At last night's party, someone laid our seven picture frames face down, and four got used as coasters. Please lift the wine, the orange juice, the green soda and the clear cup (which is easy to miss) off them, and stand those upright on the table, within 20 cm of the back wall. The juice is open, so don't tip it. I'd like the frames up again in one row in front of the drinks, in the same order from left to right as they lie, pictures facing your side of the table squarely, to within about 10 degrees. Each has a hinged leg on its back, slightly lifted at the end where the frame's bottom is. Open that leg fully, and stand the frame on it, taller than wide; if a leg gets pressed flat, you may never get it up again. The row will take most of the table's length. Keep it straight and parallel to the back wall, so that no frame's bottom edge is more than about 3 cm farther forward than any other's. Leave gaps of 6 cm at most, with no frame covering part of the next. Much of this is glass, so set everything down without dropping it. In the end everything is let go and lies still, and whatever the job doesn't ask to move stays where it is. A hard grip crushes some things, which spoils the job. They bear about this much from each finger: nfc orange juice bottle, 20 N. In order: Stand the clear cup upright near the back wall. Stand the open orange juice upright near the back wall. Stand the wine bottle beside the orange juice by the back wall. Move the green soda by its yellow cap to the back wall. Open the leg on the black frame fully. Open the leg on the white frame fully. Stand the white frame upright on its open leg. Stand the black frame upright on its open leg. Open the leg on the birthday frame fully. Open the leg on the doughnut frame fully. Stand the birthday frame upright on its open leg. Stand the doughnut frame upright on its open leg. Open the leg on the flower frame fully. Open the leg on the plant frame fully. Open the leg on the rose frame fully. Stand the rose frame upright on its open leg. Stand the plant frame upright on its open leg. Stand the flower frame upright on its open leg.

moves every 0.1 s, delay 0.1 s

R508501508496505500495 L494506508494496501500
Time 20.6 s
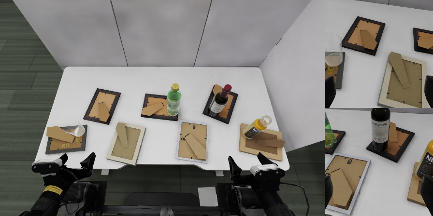C564 R571655283489549586599501512098 L428657282509558581599486499098

R516501516492510501495 L489512516489493502500
R524499526490515501494 L482516525486490502500
R530493532491519500494 L477517530485489503500
R523492524495514499495 L483511523491492502500
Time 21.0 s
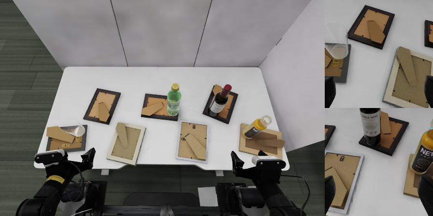C564 R577657289499560580600504499089 L424662288501570571599489509098

R524490525497513499494 L481509523493492502500
R527490528497513498494 L478510525492491502500
R526490527498512498500 L479509524493492501500
R528491528497513498494 L478509524493493501500
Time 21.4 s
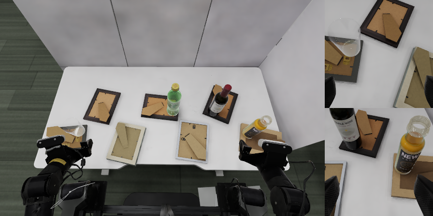C564 R584655295509564576599503486083 L418665294493576564598493519098

R531492530496514499495 L477510525493494501500
R530493529496513499500 L479509525493494500500
R530493528497511498494 L476509526494495500500
R527495526498510498495 L476509525494495500500
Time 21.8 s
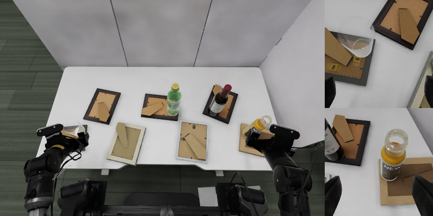C564 R593654303519569570596502472076 L412670301489583555596496527098

R525495523498509498495 L476509523495496501500
R519496518499507498500 L483506518497497501500
R513496511500504499500 L485505515498498501500
R508496506 L486504513
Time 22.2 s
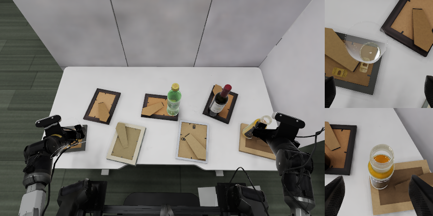C564 R600654309526571565593500463071 L406674307486587548595498531098

R505496504 L486503512499499501500
R502496504 L488502511499499501500
R502497505 L491501511
R502497505 L491502510500499500500
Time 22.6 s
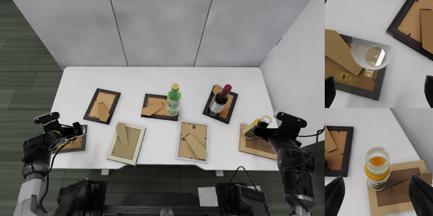C564 R601654309527571565593499462071 L402676309485588545595499532098

R501498504 L491502509499499501500
R501498502 L492501509
L493500508
L495499506
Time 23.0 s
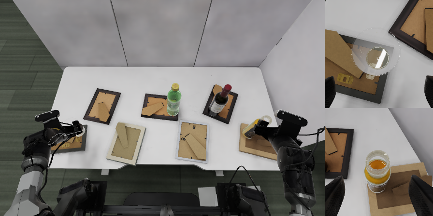C564 R602653310527571565593499462071 L401677311485589543595500533098

L495498505
L496498505
L496498504
L497498504
L497497504
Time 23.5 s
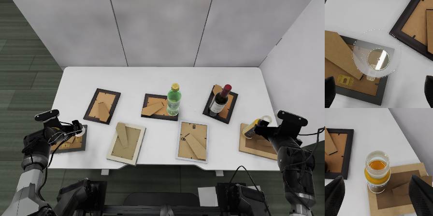C564 R602653310527570566593499462071 L400678312485589543594500533098

L497498503
L498499502
hold
hold
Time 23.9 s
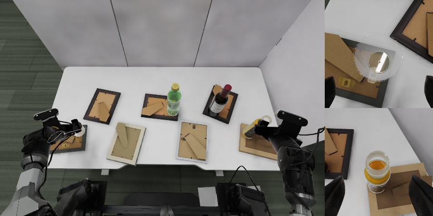C564 R602653310527570566593499462071 L399677313484589543594500534098

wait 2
R502506504 L498507504
R504511508 L496515508
R505516511 L495520510
R505520511 L495523509
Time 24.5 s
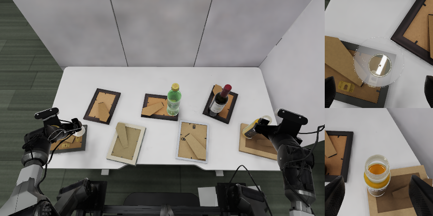C564 R603654313528570566593499462071 L398680315484588544594501533098

R505522512499500500500 L496525508
R505522513 L496525509499499499500
R504521512 L496527509
R505520511 L497528510
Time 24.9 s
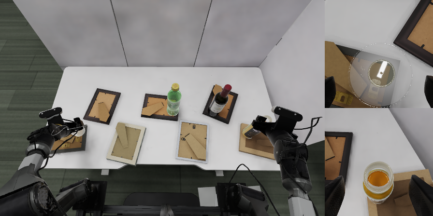C564 R604659317527570566593500463071 L396687319484589543594501533098

R505517509 L498525508
R504515507 L499520506
R503512503 L501514503
R502509501 L502510501
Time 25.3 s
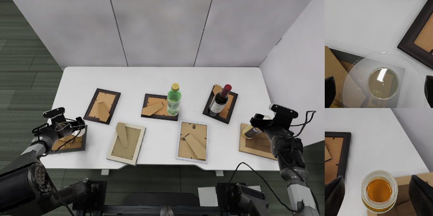C564 R606664321527570566593500462071 L394694322483589543594501534098

R501507498499501499495 L503507499500499499495
R500507497499501499495 L504505498500499499495
R499506497499500500494 L504504497500500498494
R499506497498499500494 L505503497499500498494
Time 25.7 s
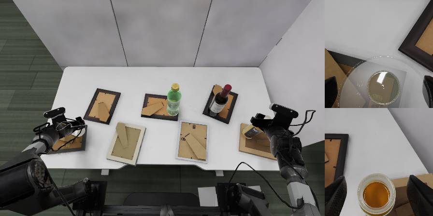C564 R607665322528570566592500461064 L394695323483588544594501535092

R498506497498499500494 L505504496499501499494
R498505497498500500494 L504504496499499499494
R498505497499500501494 L503503496499500499494
R499504498499500500494 L502501498499500499494
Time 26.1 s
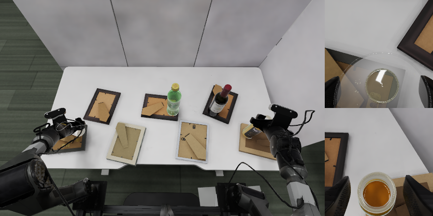C564 R607665321528570565592500461057 L394696322484589543594500535085

R499502498499499500494 L502500500500501500494
R499500500500500500494 L501500500500500500494
R500499500500500500494 L501500500500500500494
R500500500500500500494 L501500500500500500494
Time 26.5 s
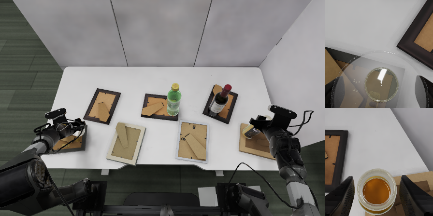C564 R607666321528571565592499461047 L395696322484589543594500534075

R500500500500500500494 L500500500500500500495
R500500500500500500494 L500500499500500500495
R500500500500500500494 L500500500500500500495
R500500500500500500494 L500500500500500500507
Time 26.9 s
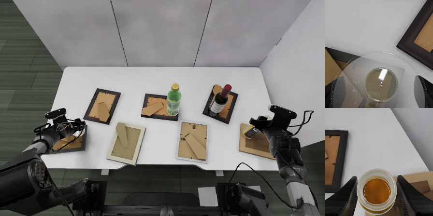C564 R607666321528571565592499461038 L395696322484589543594500535075

R500500500500500500494
hold
hold
hold
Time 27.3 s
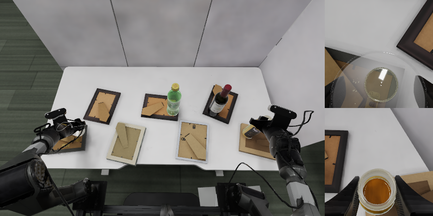C564 R607666321528571565592499461035 L395696322484589543594500535075

hold
R500499500500500500495
R500500500500500500507
hold
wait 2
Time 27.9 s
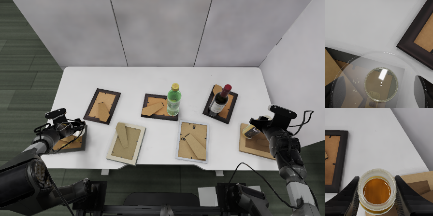C564 R607666321528571565592499461035 L395696322484589543594500535075

R500495500 L500495500
R500489500 L500490500
R500479499 L500479499
R501469500 L500469501
R501456502 L498460502
R501445506505499498500 L498456502
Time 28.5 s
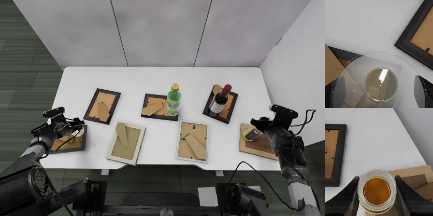C564 R606664319527575560592499461035 L395691321485589542594500534075

R501454507507499498500 L498468501
R501468506506499498500 L498482501
R500480504505500498500 L498492501
R501483504505500498500 L498494501
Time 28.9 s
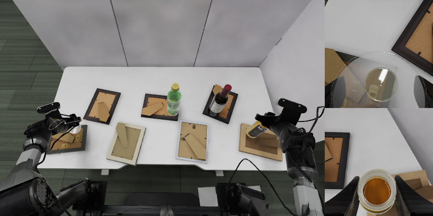C564 R606656319526575561592499461035 L396683322485589542594500534075

R501483505506500498500 L497493502
R503482506506500498500 L497493502
R502484505506500498500 L498494502
R502488504504500498500 L498496501
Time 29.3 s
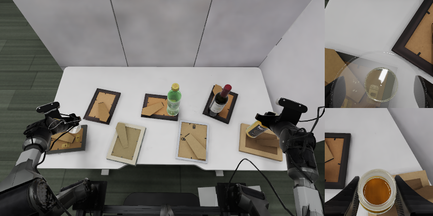C564 R606653320527573563592499461035 L396682322485589543594500534075

R501493503503500499500 L498498500
R501496502
R500498502
hold
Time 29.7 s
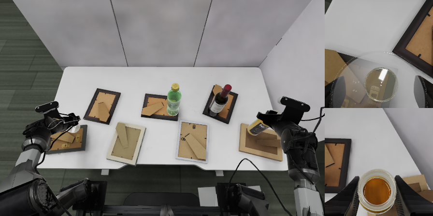C564 R607652320528572564592499461035 L395681322484589543594500534075

hold
hold
hold
R498493508500498500500 L501492507500502500500
R496485517500496500500 L502484514500503500500
